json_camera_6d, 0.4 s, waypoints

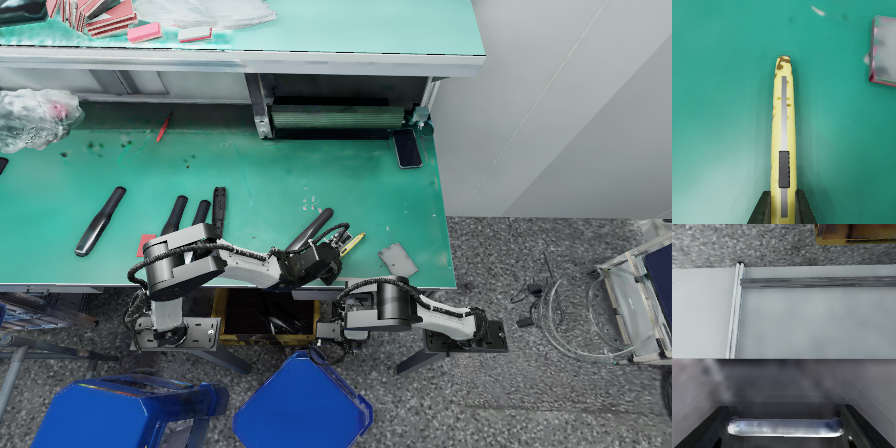R 42 241 1122, -1 -31 95, -100 -2 -2, 65. L 5 91 1005, 51 -15 84, 70 64 -31, 14. Camera 951, 2 -45 -89
{"right": {"position": [0.042, 0.241, 1.122], "rotation": [-0.024, 0.951, 0.308, -1.000, -0.019, -0.020], "gripper": 0.065}, "left": {"position": [0.005, 0.091, 1.005], "rotation": [0.491, -0.754, -0.436, 0.705, 0.638, -0.310], "gripper": 0.014}}

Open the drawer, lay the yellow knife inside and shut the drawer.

{"right": {"position": [0.042, 0.391, 1.045], "rotation": [-0.029, 0.953, 0.302, -1.000, -0.025, -0.017], "gripper": 0.047}, "left": {"position": [0.005, 0.091, 1.005], "rotation": [0.491, -0.754, -0.436, 0.705, 0.638, -0.310], "gripper": 0.000}}
